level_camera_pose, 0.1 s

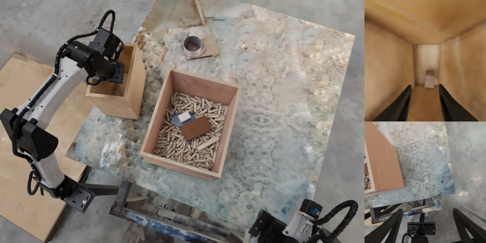R 244 626 -79, 24 88 41, 86 0 -50, 94. L -250 772 407, 3 96 28, 99 1 -12, 50. Camera 942, 0 96 29, 100 0 0
R561656230524588541586500450094 L438693352503596528599501488050

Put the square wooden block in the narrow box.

L439673349501590544598508482051
